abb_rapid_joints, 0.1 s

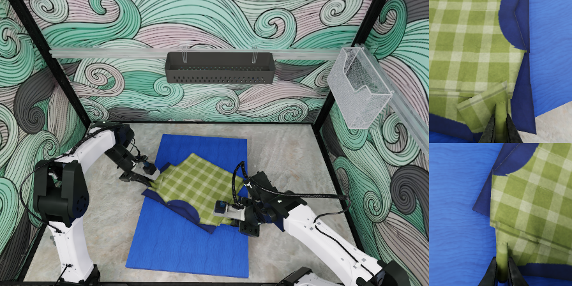R joints 31 66 46 -46 -22 -48, 187 -121 133, 14 51 -85, 99 -13 8, 11. L joints -6 117 96 -82 36 115, 329 168 130, -25 -56 -79, -90 44 -3, 11. Camera -117 -55 885, 64 0 -77, 0 -100 1
T_ROB_R: MoveAbsJ [30.7,66.1,45.6,-46.1,-21.8,-48.4], vmax, fine, tool0;
T_ROB_R: g_MoveTo 11.2;
T_ROB_L: MoveAbsJ [-6.4,117.0,96.1,-82.2,35.8,114.5], vmax, fine, tool0;
T_ROB_L: g_MoveTo 11.3;

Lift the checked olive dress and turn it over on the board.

T_ROB_R: MoveAbsJ [21.9,64.9,51.6,-44.2,-31.8,-57.3], vmax, fine, tool0;
T_ROB_R: g_MoveTo 0.0;
T_ROB_L: MoveAbsJ [-3.7,110.2,95.8,-83.9,46.5,110.0], vmax, fine, tool0;
T_ROB_L: g_MoveTo 0.0;
